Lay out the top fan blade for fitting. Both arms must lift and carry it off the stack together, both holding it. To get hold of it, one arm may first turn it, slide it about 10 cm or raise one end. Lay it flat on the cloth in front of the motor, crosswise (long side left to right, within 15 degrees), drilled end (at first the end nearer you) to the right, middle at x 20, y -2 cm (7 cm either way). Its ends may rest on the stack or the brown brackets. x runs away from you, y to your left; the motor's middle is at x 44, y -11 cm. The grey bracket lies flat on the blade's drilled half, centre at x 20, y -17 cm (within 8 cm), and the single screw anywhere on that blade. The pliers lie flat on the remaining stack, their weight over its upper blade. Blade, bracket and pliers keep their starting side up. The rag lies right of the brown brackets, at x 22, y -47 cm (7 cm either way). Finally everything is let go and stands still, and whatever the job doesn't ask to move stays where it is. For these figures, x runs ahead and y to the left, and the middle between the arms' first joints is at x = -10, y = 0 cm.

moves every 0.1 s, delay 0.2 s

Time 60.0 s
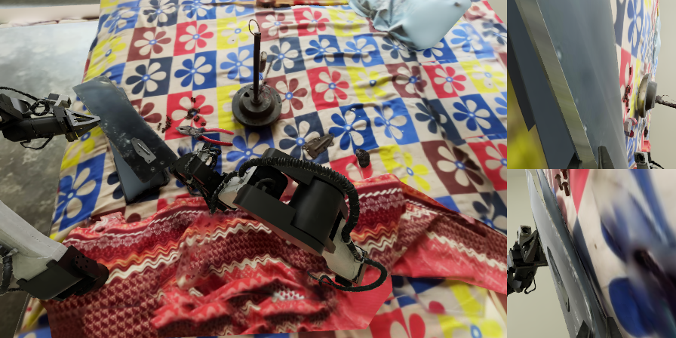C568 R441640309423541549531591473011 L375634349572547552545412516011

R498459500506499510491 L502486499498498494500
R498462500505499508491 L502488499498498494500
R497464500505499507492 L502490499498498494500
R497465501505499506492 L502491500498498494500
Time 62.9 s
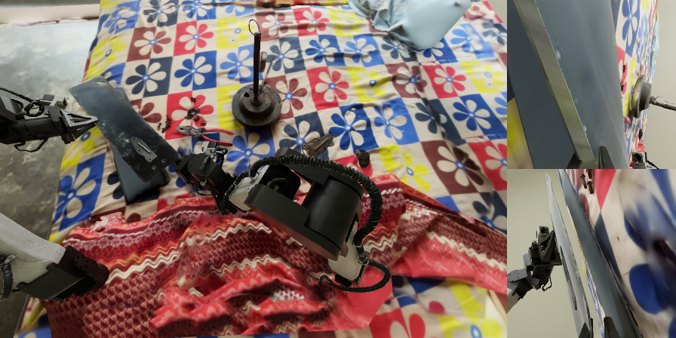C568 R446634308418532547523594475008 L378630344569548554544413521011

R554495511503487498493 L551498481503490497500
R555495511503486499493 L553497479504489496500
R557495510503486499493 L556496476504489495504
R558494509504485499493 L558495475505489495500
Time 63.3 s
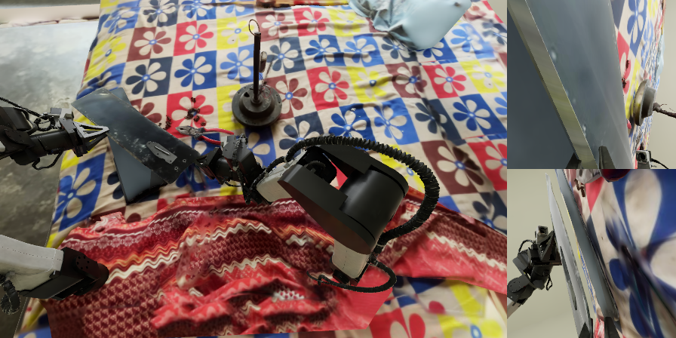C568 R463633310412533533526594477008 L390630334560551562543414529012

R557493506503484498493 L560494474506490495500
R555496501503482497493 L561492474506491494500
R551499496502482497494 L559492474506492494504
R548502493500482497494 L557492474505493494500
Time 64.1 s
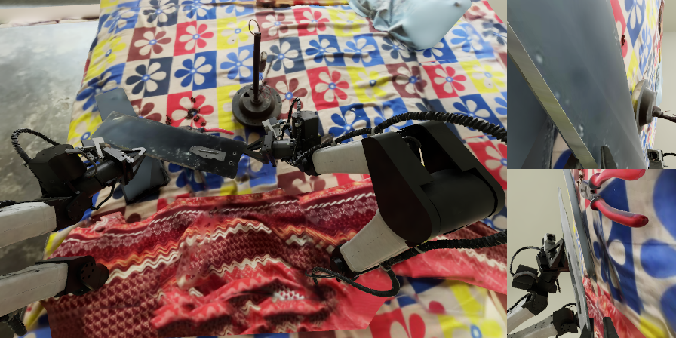C568 R499628317406531512529595490007 L422629317538550578537415537014

R530510482492486496494 L541503476499498492500
R530513481490487496494 L541505475497499493500
R531519479488486496494 L544509472496499493500
R533522476487485495494 L546512469494499493500
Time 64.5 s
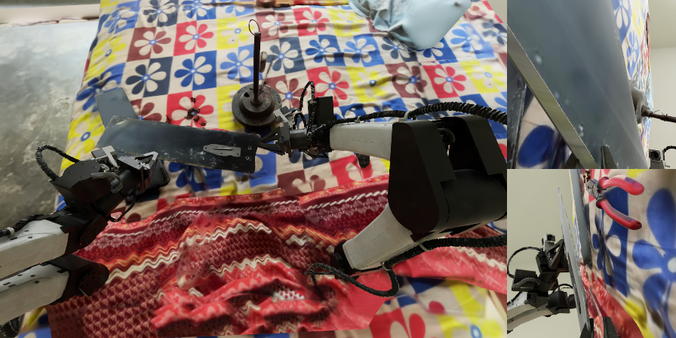C568 R509624321405531504531595501007 L433625312529544585533412535015

R536523474486485494494 L549514468494499493500
R538521472485485494494 L551515470494500493500
R541521471484487494494 L552515480494500493500
R544519469482489496493 L551512491494499494500
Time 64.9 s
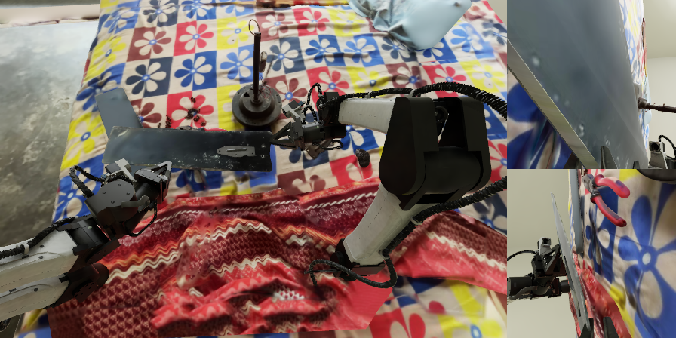C568 R519625324406533496533594509007 L445626303523543587531412535014

R546521470482490497493 L552512495495498494500
R547523471482490497493 L553514495496498494500
R534525470482490496493 L540518496496497493500
R521524470483491495493 L526519499497497493500
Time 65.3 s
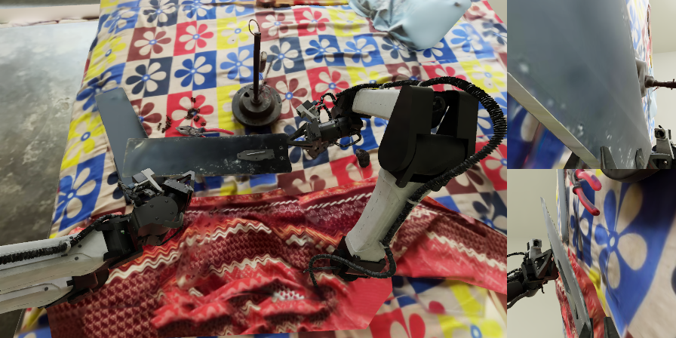C568 R535630325408539492537592515008 L463629298523545586534413536014

R508522470484492495493 L512519503497496492500
R503524473486493493492 L505520505498496492500
R500526472486493493492 L502520506498497492500
R499528472486494492492 L501520506498497493500
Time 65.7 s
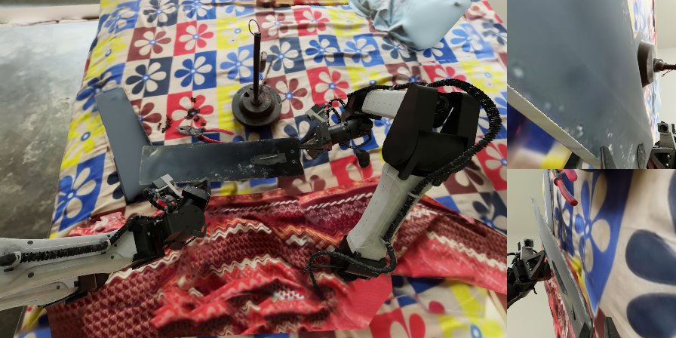C568 R541634324410543491541590517009 L470633296524546586535414537014

R498524471485495494492 L500515506498497493500
R497518471484495495492 L499510505498497492500
R497513470483495497492 L499506505498497492500
R497510470483495497492 L499504505498497492500
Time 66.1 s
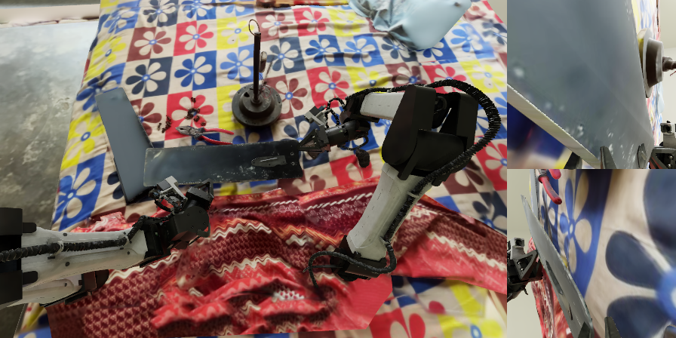C568 R542638325413548491546587520009 L470638296523546585535414537014

R497510470482496498492 L499504505498497492500
R497509470482496498492 L499504505498497492500
R497508470482496498492 L500504505498497492500
R497506473484496498492 L501501505499497492500
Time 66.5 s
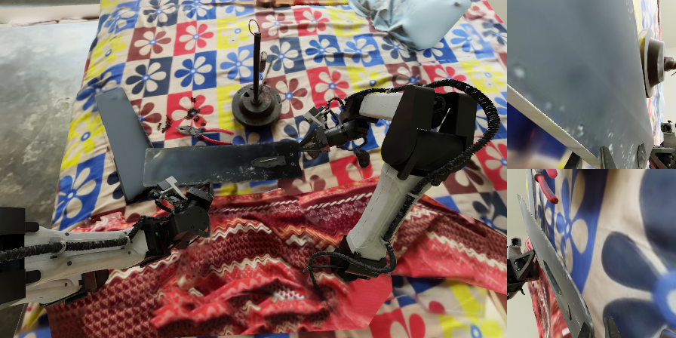C568 R541639325413549491546586521009 L470638296523547585536414537014

R497503475485497500491 L500498506500497493500
R495501477486497501491 L500495506501496494500
R495498480486498502491 L500493506502496495500
R495496482488499502491 L501492505502497496500
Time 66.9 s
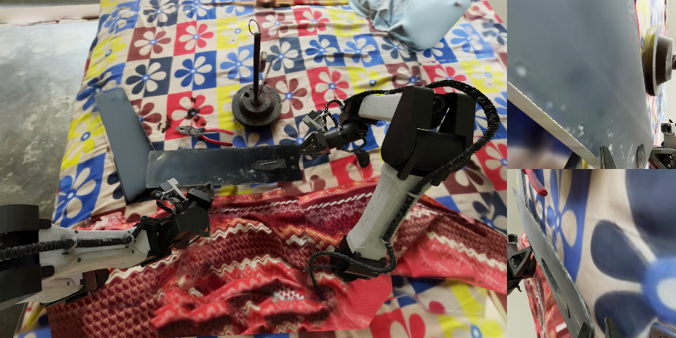C568 R542642323415552488549585519010 L470641295525549584533415540014

R495494483488499503491 L502492504503498496500
R495494484489499503491 L502492504503498497500
R495494485489499503491 L503493503503499497500
R495494486490500503491 L504494502502500497500
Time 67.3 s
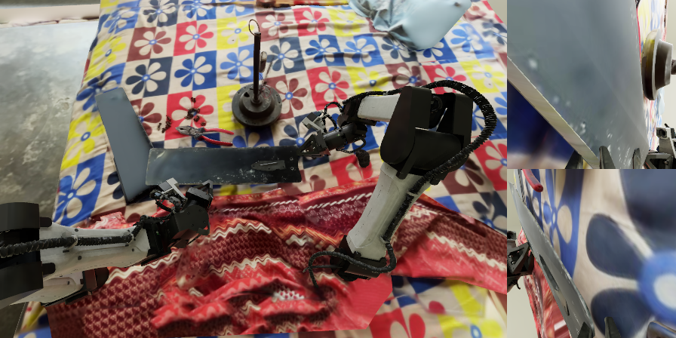C568 R542643322416552487550585518010 L470641296524549584531414541012

R495493490491501503491 L505495501501501497500
R494493493493501503491 L506497500500502497504
R494492494494502504491 L507497499500502498500
R494492496495502504491 L507497499500502498500
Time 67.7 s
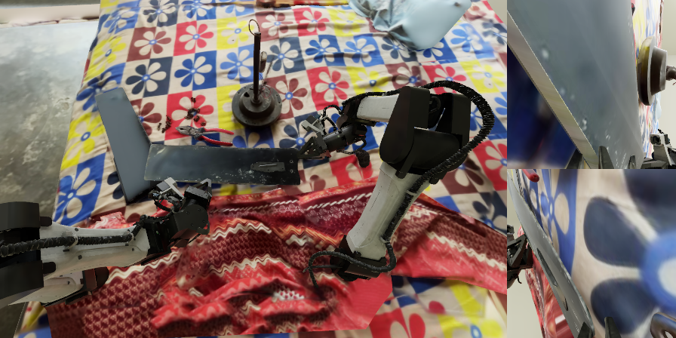C568 R543643319417552483550585515010 L469640297522547586530413540011

R494492496495502504491 L507498499500503498500
R494492497495503504491 L507498499500503498500
R494492497495503504491 L507498499500502498500
R493492497495503504491 L507498499500502498500
R493492497495503504491 L507498499500502498500
R493492497495503504491 L507498499500502498500
R494492497495503504491 L506498499
R493492497495503504491 L506498500
R493492497495503504491 L506498500
R493492497495503504491 L506498500
R493491497495503504491 L506498500
R493491497495503504491 L506498500
R493491497495503504491 L506498500
R493491497495503504491 L506498499
R495493498495503504491 L504496500500502498514
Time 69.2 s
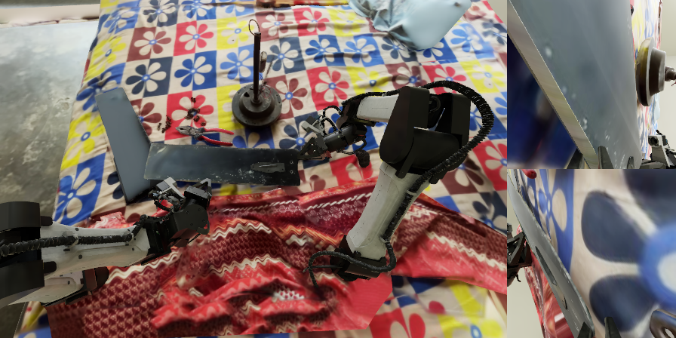C568 R543643319417553482551585515010 L468640297522546586529413540011

R497494499495503504491 L503495500500502498508
R497493499495503505491 L503493500499502499511
R497493502496504505491 L503493500
R497493504497504505491 L500492493
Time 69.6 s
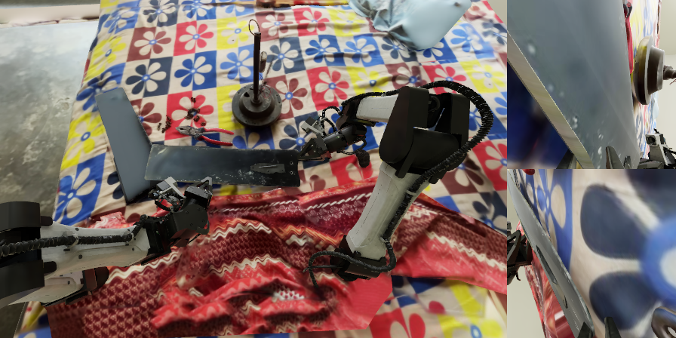C568 R543644318417553480551585514010 L469639297523546586529413539022

R497493505498505504492 L498491486
R496492506499505504514 L495488477
R495490507500505504509 L491485470
R495489508500506504515 L487470479496498503517
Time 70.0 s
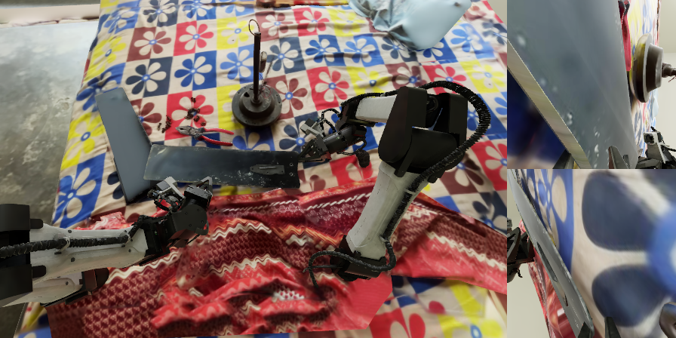C568 R542643316417551477550586513010 L470638296525546585529412539026

R496489510501506503507 L476468490490495512517
R504488513502508503505 L469479506482494522540
R511488516503510502500 L468494515476494529534
R521484518503512502500 L463524522467495534519
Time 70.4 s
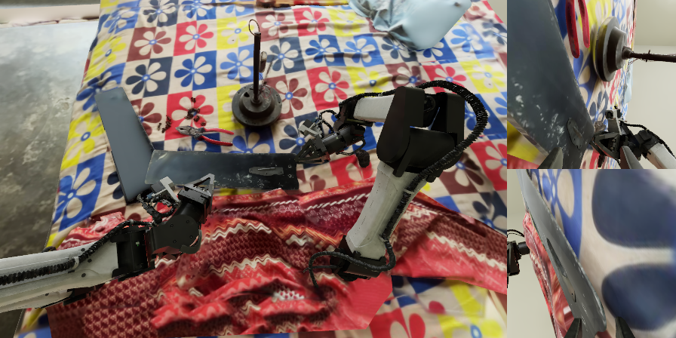C568 R541642315417550475548587511025 L476617292533538586515407534050

R530480520503515502500 L462541524460497534500
R532473520503522502500 L463553533451497531500
R530466520503529502500 L464563536444498529500
R525455517506532500500 L465565536438497523500
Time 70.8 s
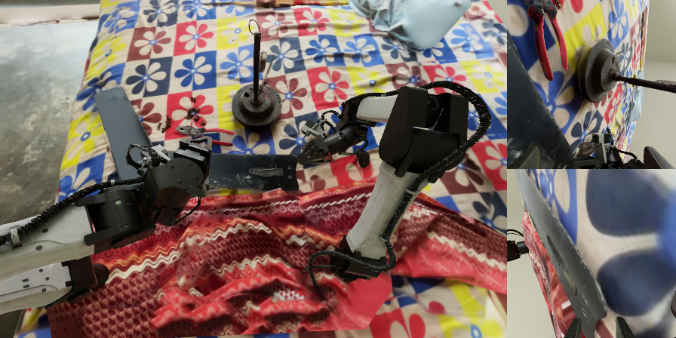C568 R544642315417550476550586510025 L474607309522553582520416550076

R523446520511534498500 L466561530435495517500
R527442522522524488507 L467557517435494510500
R532444521529512480507 L468554505435492506500
R536447517533502473510 L469548485441493505500
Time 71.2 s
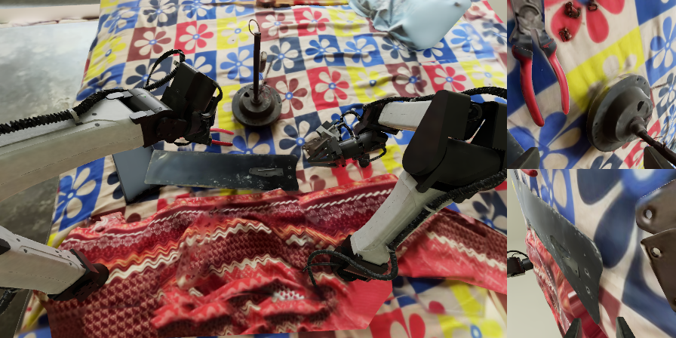C568 R552634311418558494558582502028 L471615342510584553520446582076

R539450511534497468507 L470543470447494506500
R541452507535494466509 L472537452455496508500
R542452505537492464506 L474531441462498509500
R539455506535491466508 L476526438468498510500
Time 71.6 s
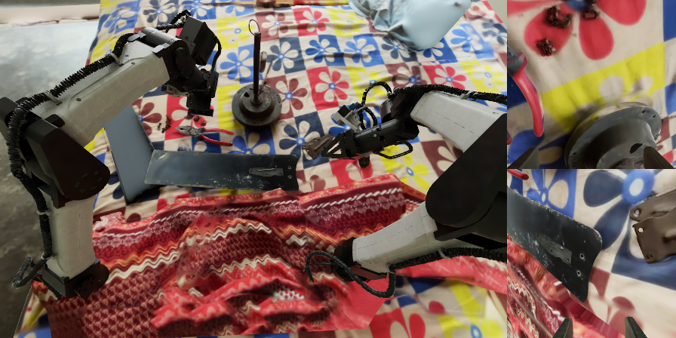C568 R560623312438578504576559525039 L470621356513594532513466593076

R537457507534491468505 L479522447473498509500
R530463511529494477500 L481520453476498509500
R524468513525497484500 L481519456478498508500
R515474516521501492500 L482518459479498508500
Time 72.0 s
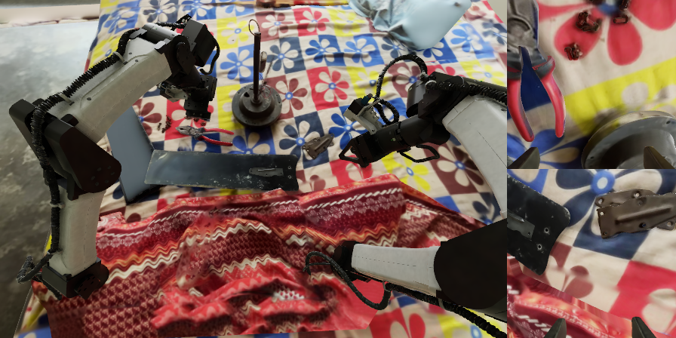C568 R569613308467593518585520549048 L468623351512597521514477596076

R509477517518503498500 L483516463482498508500
R506477518517505501500 L483515466483498508500
R505476519517506503500 L485512470486499507500
R504475519516506503500 L487508475488499506500
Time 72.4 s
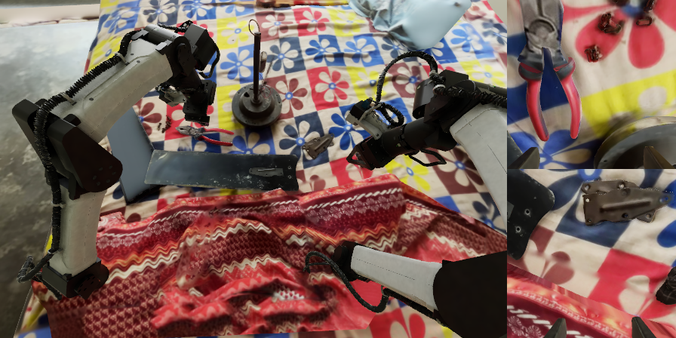C568 R573612306477595521582508556048 L467625347510598514514484598076

R503475518516506504500 L489505480491500505500
R501477517515506504500 L492501486494500504500
R499481515512504505500 L494500490496500503500
R496488512508503505500 L496499494498500502500
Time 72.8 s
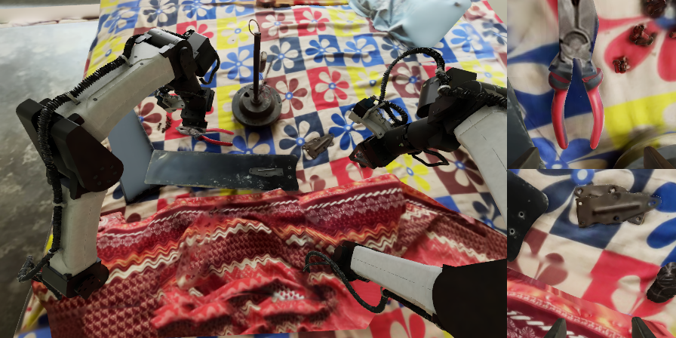C568 R575609308480594528584501555048 L464628342506600505513494599076

R495494508504502505500 L498499497
R497496506502501503500
R498498503 L500498501
R500498502 L500497502
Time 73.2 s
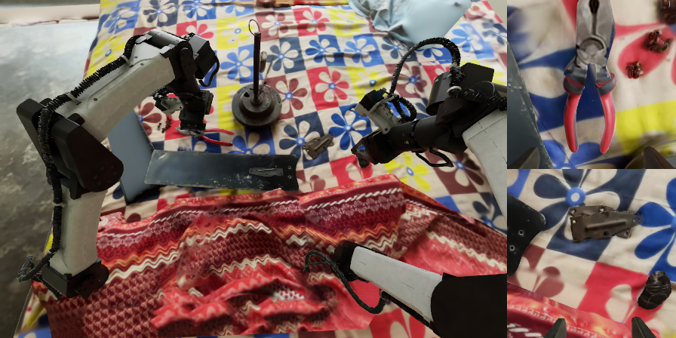C568 R574607310477591535585501553048 L463629340504600502513497599076

L500497502
L500497502
L500497502
R500502499 L500497502
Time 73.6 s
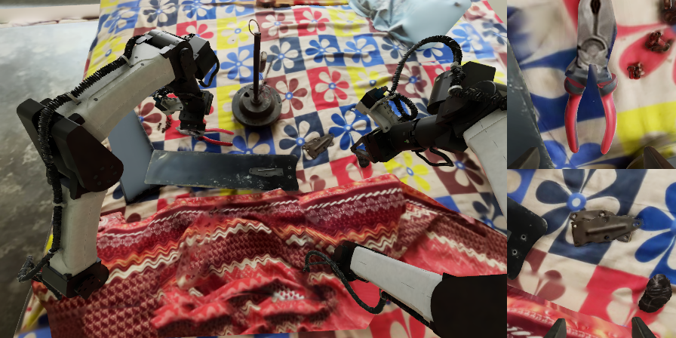C568 R574606311476590536585501552048 L463629340504600502513497599076

R500502499 L500497502
R500502499 L500497502
R500502499 L500497502
R500502499 L500497502
R500502499 L500497501
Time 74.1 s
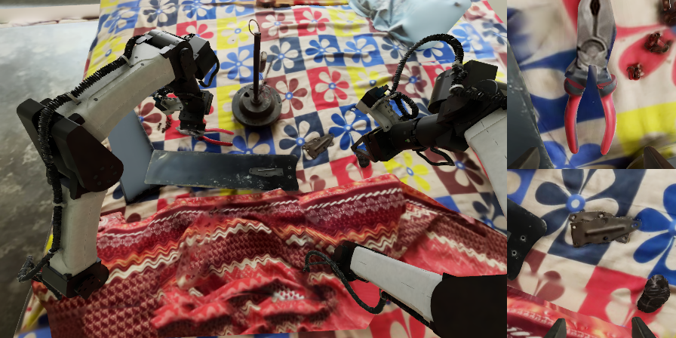C568 R574606311476590536585501552048 L463629340504600502513497599076

R501502499 L499505502
R501502499 L497512503
R501502499 L497523504498500501500
R500502499 L498527508496500501500
L500526510
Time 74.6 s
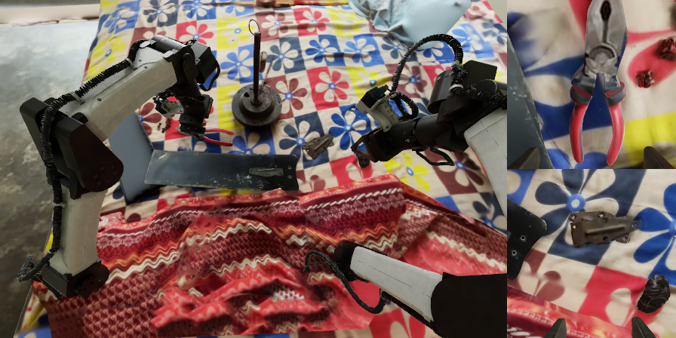C568 R574606311476590536585501552048 L462632338502600499513501599076

L498531507497500501500
L496532501497500501500
L497531503
L498529505
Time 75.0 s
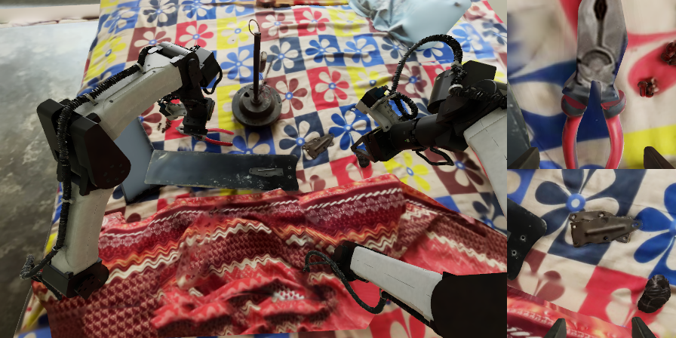C568 R574606311476590536585502552048 L462637340501600498513502599076

L500525508
L500521507
L499517506
L499514506500500500487
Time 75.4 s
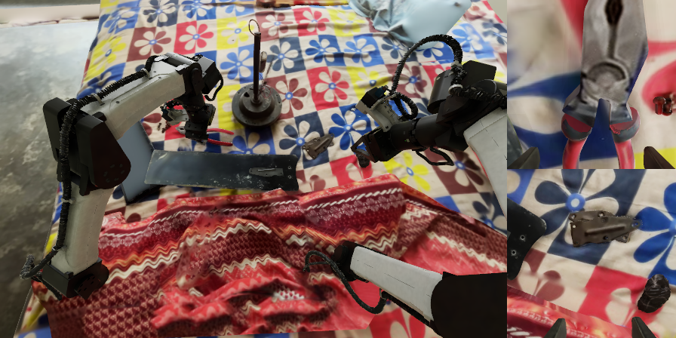C568 R574606311477590536585501552048 L462642339501600497513503599076

L498513505500500500487
L498512505500500500493
L498512505
L498512504
